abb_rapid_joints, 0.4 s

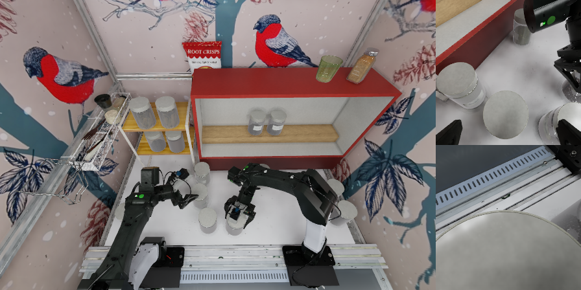R joints 47 109 74 -68 -43 -108, 117 -11 99, -62 34 -71, 50 87 -2, 80. L joints -1 51 37 -36 48 40, 226 179 193, 43 -74 -51, -86 -51 1, 92. Camera -123 66 883, 65 0 -76, -1 -100 0
T_ROB_R: MoveAbsJ [47.4,109.1,74.1,-68.3,-42.9,-107.8], vmax, fine, tool0;
T_ROB_R: g_MoveTo 80.2;
T_ROB_L: MoveAbsJ [-0.6,50.5,37.3,-36.0,47.8,40.1], vmax, fine, tool0;
T_ROB_L: g_MoveTo 91.8;

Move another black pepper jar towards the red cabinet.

T_ROB_R: MoveAbsJ [45.4,104.0,70.0,-59.7,-44.8,-94.2], vmax, fine, tool0;
T_ROB_R: g_MoveTo 73.8;
